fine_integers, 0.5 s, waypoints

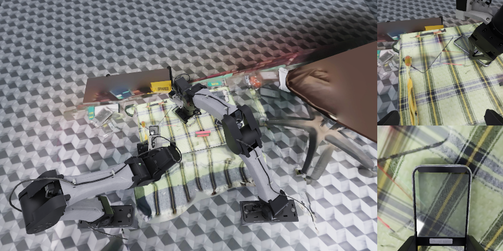R 427 -2 22, 17 17 -97, 68 -73 -1, 52. L 255 103 131, 84 0 -55, 0 -100 0, 91. Camera -103 -17 950, 46 0 -89, -3 -100 -2
42704,-189,2178,-28158,-11082,-3339,5203,25479,10317,13129,27636,-39,14891,9083

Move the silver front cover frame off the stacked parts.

43503,-213,1778,-28308,-10733,-3635,3722,25447,10228,13105,27592,52,14991,9116
